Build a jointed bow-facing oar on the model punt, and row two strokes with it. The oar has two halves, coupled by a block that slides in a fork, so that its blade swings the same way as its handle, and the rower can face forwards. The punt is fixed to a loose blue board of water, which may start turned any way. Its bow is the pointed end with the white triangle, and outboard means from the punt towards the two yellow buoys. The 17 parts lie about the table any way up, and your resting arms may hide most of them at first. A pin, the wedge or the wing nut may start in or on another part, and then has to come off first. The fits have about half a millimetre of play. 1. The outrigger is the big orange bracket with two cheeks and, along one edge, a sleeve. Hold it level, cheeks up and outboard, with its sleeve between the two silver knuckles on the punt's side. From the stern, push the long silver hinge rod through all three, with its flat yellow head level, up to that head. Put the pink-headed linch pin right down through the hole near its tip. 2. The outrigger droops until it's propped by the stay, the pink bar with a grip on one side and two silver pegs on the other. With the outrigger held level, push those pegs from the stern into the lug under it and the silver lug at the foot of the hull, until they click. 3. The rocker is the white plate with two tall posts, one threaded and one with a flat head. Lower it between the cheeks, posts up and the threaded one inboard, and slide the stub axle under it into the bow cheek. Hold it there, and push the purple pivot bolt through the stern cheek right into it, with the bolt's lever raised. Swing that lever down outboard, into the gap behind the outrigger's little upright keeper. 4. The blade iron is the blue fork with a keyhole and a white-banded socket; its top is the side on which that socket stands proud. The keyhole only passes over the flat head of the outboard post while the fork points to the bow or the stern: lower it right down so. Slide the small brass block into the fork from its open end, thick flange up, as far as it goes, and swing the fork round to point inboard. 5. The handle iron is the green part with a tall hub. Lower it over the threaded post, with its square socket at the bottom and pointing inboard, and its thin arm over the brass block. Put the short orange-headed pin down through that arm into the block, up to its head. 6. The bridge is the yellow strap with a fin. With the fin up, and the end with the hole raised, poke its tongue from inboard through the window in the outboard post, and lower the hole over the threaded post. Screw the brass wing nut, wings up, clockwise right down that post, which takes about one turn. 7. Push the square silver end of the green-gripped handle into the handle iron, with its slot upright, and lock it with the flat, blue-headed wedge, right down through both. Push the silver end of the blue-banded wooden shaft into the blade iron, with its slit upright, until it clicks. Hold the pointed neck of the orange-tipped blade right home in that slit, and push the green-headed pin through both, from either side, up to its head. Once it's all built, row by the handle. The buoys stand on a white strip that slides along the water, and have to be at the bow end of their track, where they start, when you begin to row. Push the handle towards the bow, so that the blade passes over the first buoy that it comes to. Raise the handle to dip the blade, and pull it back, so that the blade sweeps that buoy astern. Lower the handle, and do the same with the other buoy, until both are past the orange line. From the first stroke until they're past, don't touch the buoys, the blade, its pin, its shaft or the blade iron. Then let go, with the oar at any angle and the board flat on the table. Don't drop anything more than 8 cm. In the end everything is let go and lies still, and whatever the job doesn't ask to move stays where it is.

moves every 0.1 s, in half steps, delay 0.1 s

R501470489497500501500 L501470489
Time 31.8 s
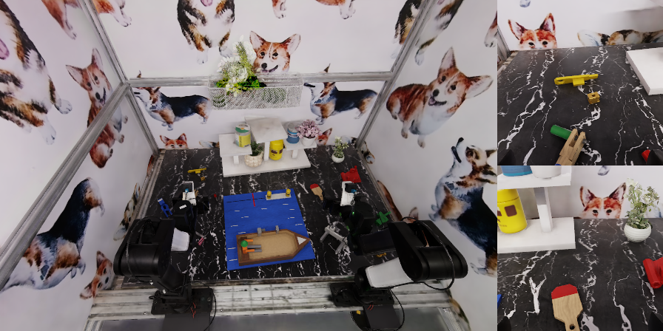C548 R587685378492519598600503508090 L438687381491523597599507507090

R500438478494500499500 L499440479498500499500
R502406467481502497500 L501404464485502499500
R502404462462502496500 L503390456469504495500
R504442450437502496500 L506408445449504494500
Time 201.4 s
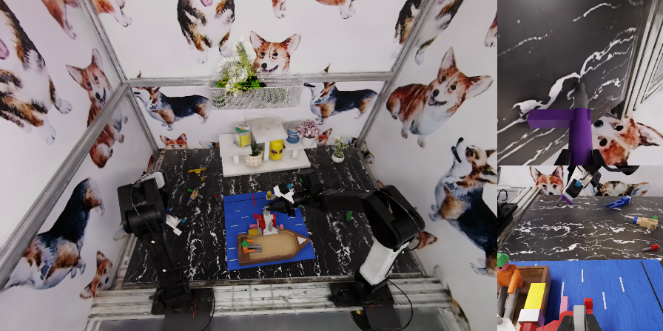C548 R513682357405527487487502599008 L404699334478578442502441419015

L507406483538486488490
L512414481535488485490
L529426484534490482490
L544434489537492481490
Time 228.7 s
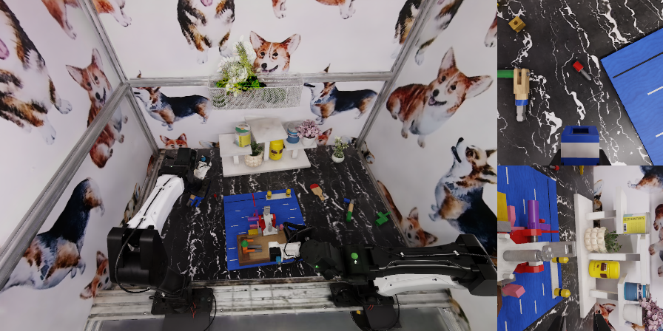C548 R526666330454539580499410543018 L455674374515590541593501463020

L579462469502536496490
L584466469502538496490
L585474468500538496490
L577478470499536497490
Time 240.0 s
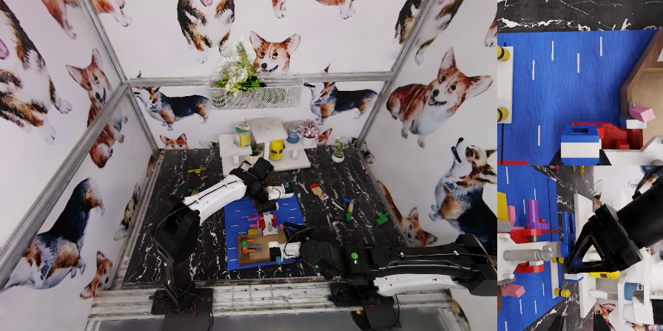C548 R526666330454539580499410543018 L522683357550586508512503401021

L500528500
L500528500499502502490
L500528500
L501528498
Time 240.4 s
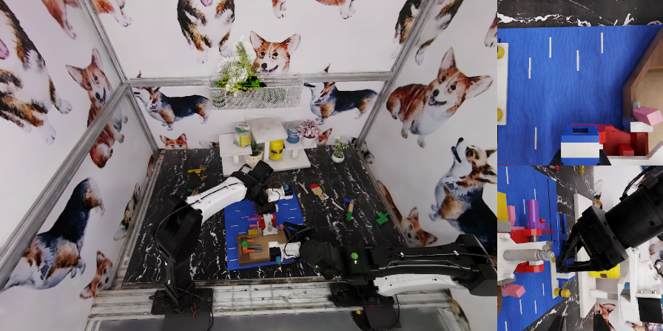C548 R526666330454539580499410543018 L522687357550586508512502401021

L501528498
L501524498
L500522500
L500522500
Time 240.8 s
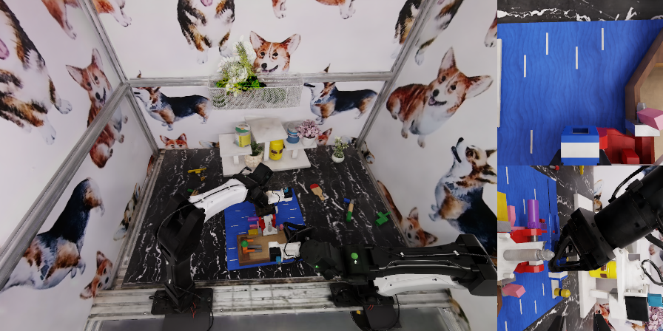C548 R526666330454539580499410543018 L522690357550586508511502401021

L500522500
L500518500
L500512500
L500506500
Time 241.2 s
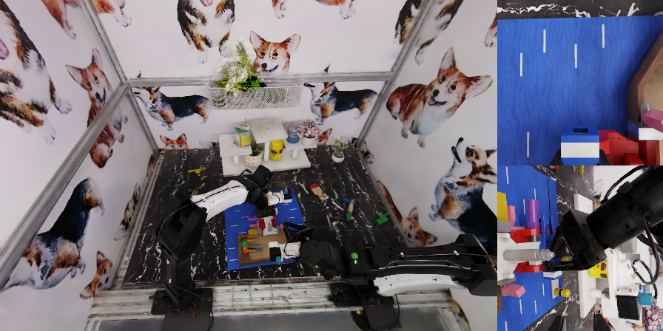C548 R526666330454539580499410543018 L522692357550587508511502401021

L499506497
L499506497
L498506499
L498504499
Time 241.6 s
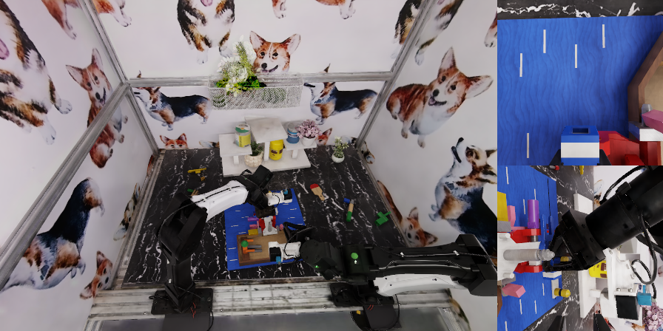C548 R526666330454539580499410543018 L522692357550586508511502401021

L498504499
L499504497
L498504499
L498504499
L498504499
L498504499
L499504497500500500514
L498504499500500500511
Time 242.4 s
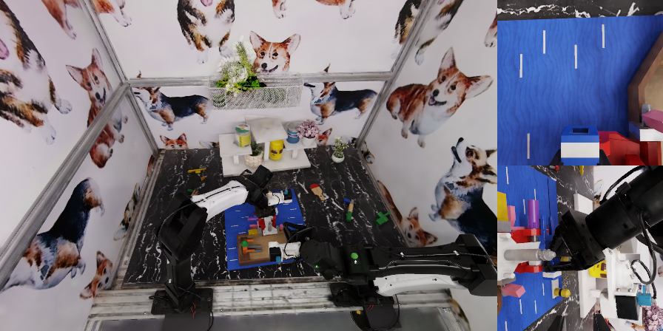C548 R526666330454539580499410543018 L522692357550586508511503401021

L498504499499500502510
L502494501
L503492499
L502490501
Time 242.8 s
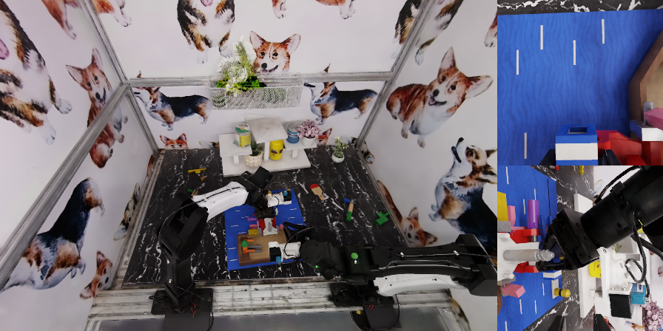C548 R526666330454539580499410543018 L522694357549587508511503401032

L502478501
L502464501
L504454502
L504448502
L505440498
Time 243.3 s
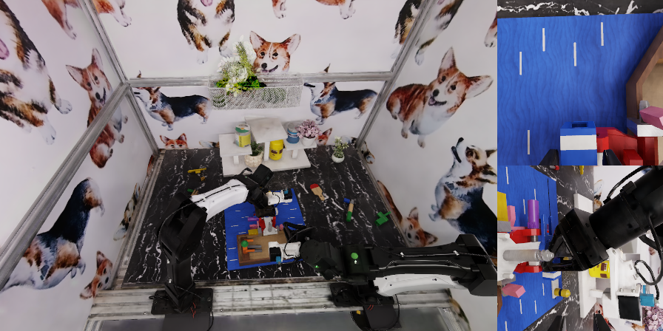C548 R526666330454539580499410543018 L522690357548587507511502401032

L506432497
L505420496
L504412493
L474404498
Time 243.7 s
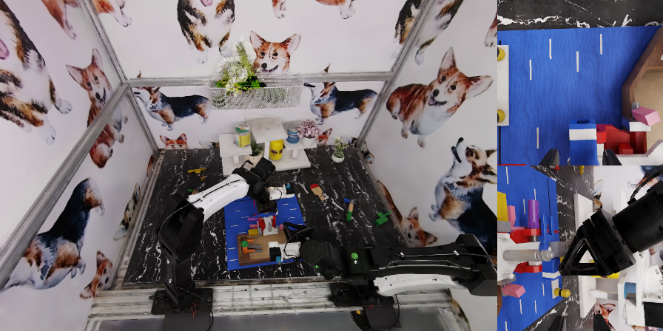C548 R526666330454539580499410543018 L523682358548587507510502401032

L446400503
L420424506
L404444511
L405464509503502495500
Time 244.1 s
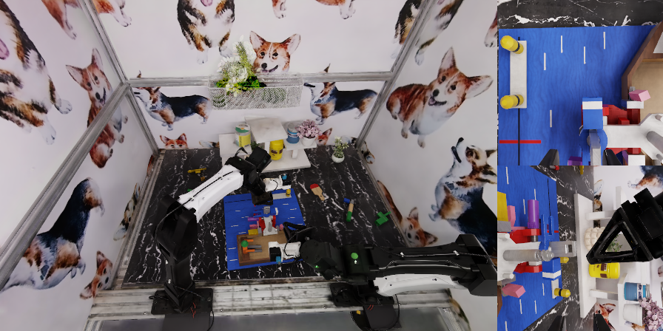C548 R526666330454539580499410543018 L514672361547588508513502401032

L411480505503504495500
L415492503500506496500
L417494504503506495500
L417492504502502496500
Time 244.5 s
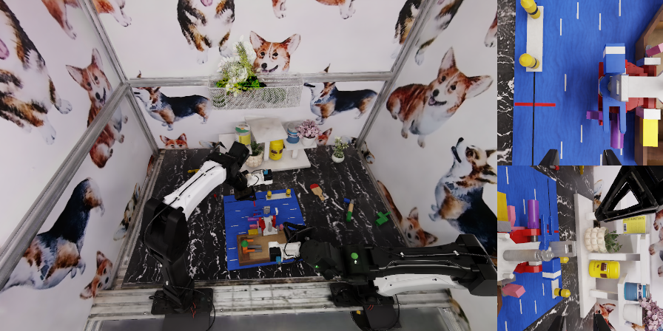C548 R526666330454539580499410543018 L499673365546588508514501401032

L417490504502498496500
L420488506502496496500
L419492505501494498500
L419494505499494497500
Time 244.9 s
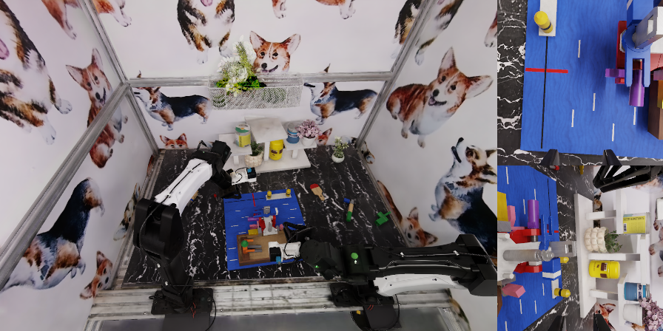C548 R526666330454539580499410543018 L485675369544589509519501402032

L419494505499492497500
L419496505499494497500
L420500506497494496500
L422504507497496496500
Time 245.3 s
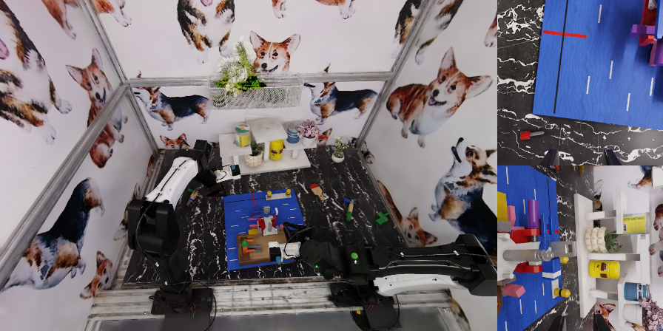C548 R526666330454539580499410543018 L470676372542590512526501403032

L424508512496496495500
L425512517496496495500
L429508524498496495500
L433508533500498496500
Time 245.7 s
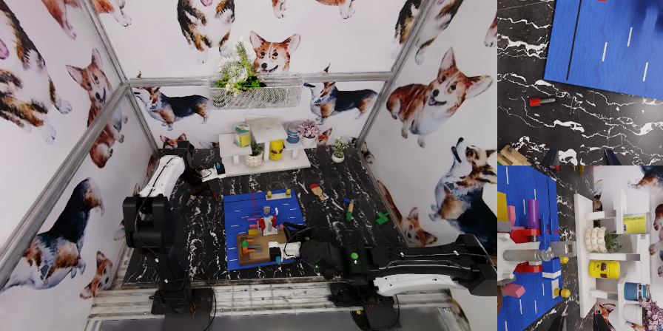C548 R526666330454539580499410543018 L456679376540591512531499405032

L437508542501498494500
L442512546501498494500
L450518553502498492500
L457520556503498490500
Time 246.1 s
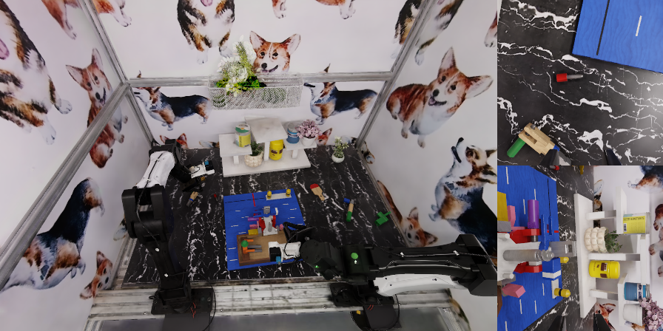C548 R526666330454539580499410543018 L445683384540591513534498406032

L465520563503498490500
L471520568503498490500
L475520570504498488500
L477522569504498488500
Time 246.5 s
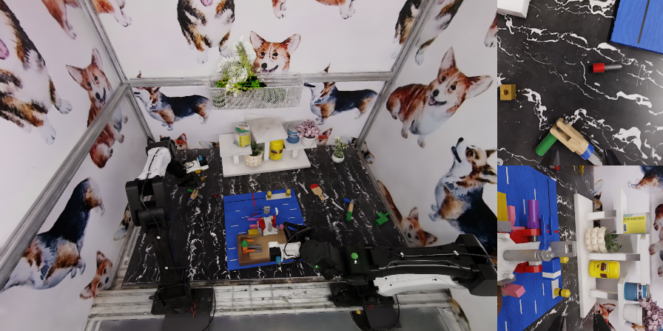C548 R526666330454539580499410543018 L438689396541590515535500406032

L480526569504498488500
L481526567504498488500
L484524561504498488500
L489516542504498488500
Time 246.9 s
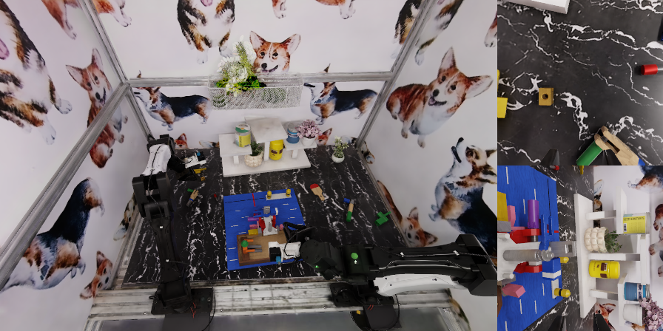C548 R526666330454539580499410543018 L434695409542589518536502407032

L499516529501498489500
L506516519500498491500
L509518523502500492500
L510518519500500491500
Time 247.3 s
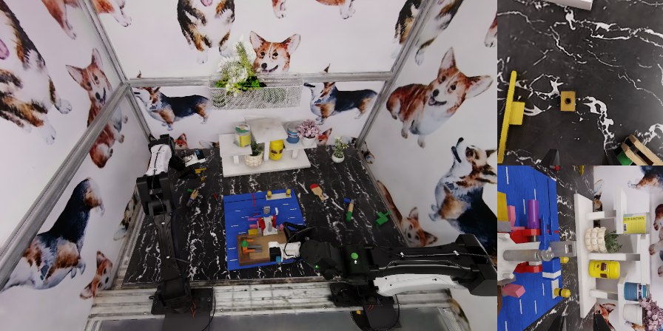C548 R526666330454539580499410543018 L433699413543588518536502407032

L510516519502500492500
L512510515502498492500
L513506514502498492500
L512506515502498492500
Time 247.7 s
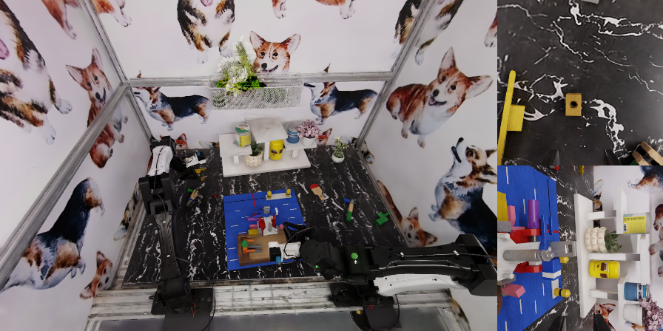C548 R526666330454539580499410543018 L433702414543588518536501407032

L511510517502498492500
L512510515502498492500
L512502511502498492500
L511496508502498492500
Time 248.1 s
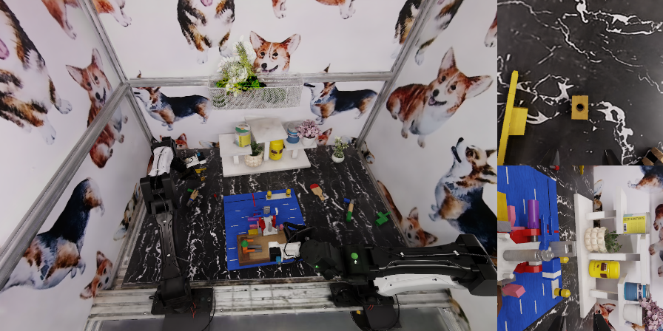C548 R526666330454539580499410543018 L433704416543588519537501407032

L512492506502498492500
L512492506502498492500
L512494506502500492500
L511494506501500494500
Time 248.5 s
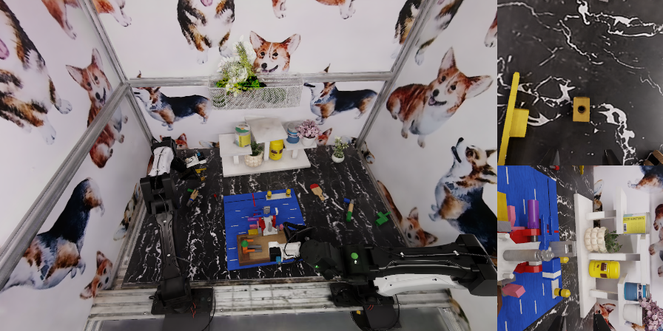C548 R526666330454539580499410543018 L433704417545587519537502407032

L508496502
L505500498
L502502496
L499502497
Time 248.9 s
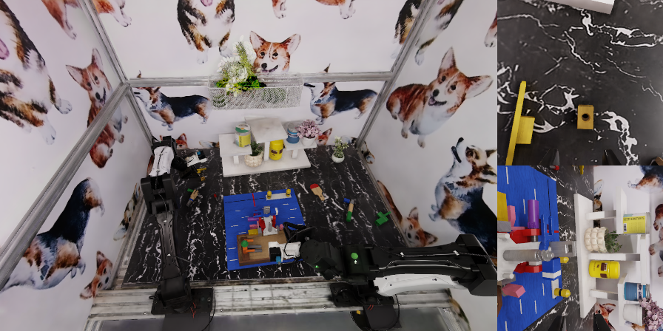C548 R526666330454539580499410543018 L434703418546586521537502407032

L499502497
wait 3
L508518502
L514530503499504502500
L519538503
L518540505
L514538503499504502500
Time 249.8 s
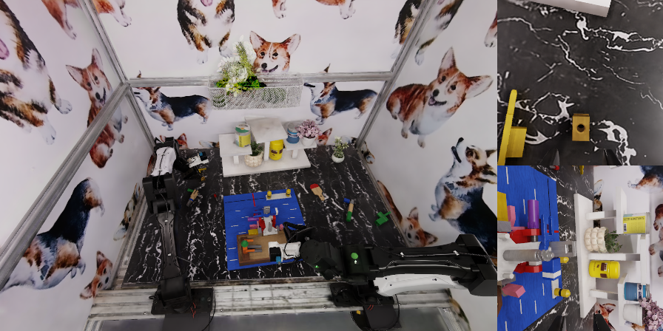C548 R526666330454539580499410543018 L437706417547586518535501406032

L507534504
L504528505
L504526502
L505526503
